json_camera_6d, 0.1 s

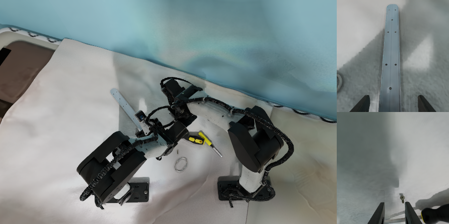R 48 28 879, -7 29 95, 67 72 -17, 26. L -103 56 873, -51 -37 77, 77 -59 23, 59. Camera 867, -1 -36 -93
{"right": {"position": [0.048, 0.028, 0.879], "rotation": [0.738, -0.629, 0.244, 0.672, 0.720, -0.174], "gripper": 0.026}, "left": {"position": [-0.103, 0.056, 0.873], "rotation": [-0.375, -0.714, -0.591, 0.773, -0.593, 0.226], "gripper": 0.059}}

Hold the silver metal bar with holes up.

{"right": {"position": [0.050, 0.030, 0.878], "rotation": [0.738, -0.630, 0.244, 0.673, 0.716, -0.186], "gripper": 0.026}, "left": {"position": [-0.103, 0.056, 0.873], "rotation": [-0.375, -0.714, -0.591, 0.773, -0.593, 0.226], "gripper": 0.060}}
